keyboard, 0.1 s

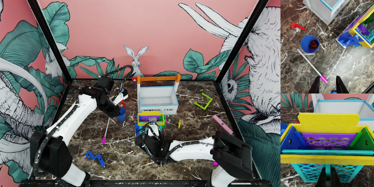R 69 774 401, -4 47 88, 100 1 4, 7. L -113 687 450, 30 92 25, 71 -4 -71, 25. Camera 887, 1 76 64, 100 -1 0

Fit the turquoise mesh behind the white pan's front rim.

R> f1 i2 x7
